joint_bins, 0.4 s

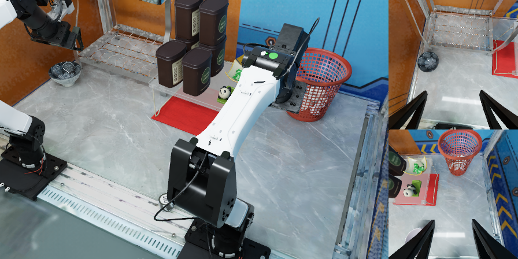R joints -6 57 70 -63 -5 -4, 259 -315 270, 64 1 -76, 0 -100 -1, 66. L joints 7 60 71 -65 1 1, 259 335 252, 58 6 -81, 10 -100 -1, 94. Camera -437 -434 807, 66 32 -68, 44 -90 0

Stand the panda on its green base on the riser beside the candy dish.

done
